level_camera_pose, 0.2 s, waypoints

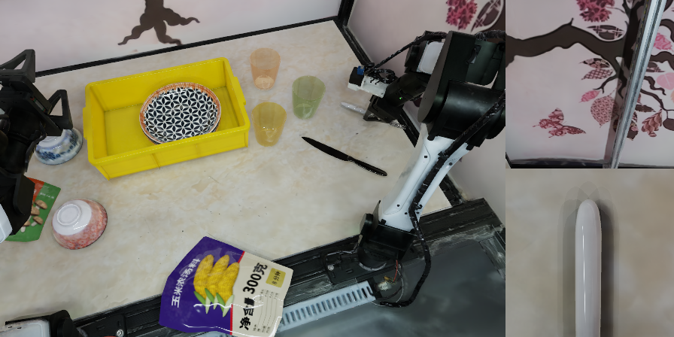R 315 682 571, -27 92 29, 45 -14 88, 53. L -365 428 428, 6 -3 100, -3 -100 -3, 91. Camera 711, 0 87 50, 100 0 0
R579670393473592529545486588053 L409607357506497600497400497091

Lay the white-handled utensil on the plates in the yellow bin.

R578675393472592527545488588054 L409608357506497600497400498092
